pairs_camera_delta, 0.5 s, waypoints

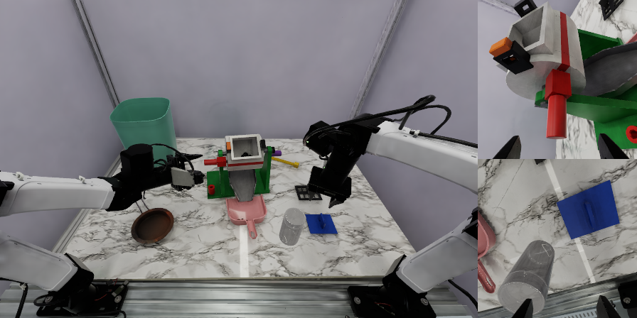R 236 119 596, -7 73 68, 92 31 -24, 49. L -126 23 661, 78 -21 59, 6 96 25, 61. Camera 636, 1 -77 -64

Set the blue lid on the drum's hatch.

R: position x=+51 y=+54 z=+61 rotation rx=+9.8 ry=-13.9 rz=-19.5 grip=-12 | L: position x=+0 y=+0 z=+0 rotation rx=+0.1 ry=+0.0 rz=+0.0 grip=-1
